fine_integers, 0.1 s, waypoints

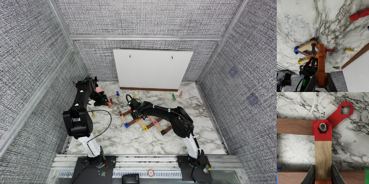R 324 76 38, 30 20 -93, 56 -83 0, 26. L 352 288 174, 10 -46 -88, 99 1 11, 19. Camera -124 59 886, 64 0 -77, 0 -100 0
32439,7596,3829,-28557,-8736,-5335,2555,35158,28836,17442,19255,18922,-3619,1905

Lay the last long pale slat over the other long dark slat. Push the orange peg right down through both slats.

32549,7697,3579,-28641,-8626,-5285,1489,35197,28844,17485,19279,18845,-3671,692
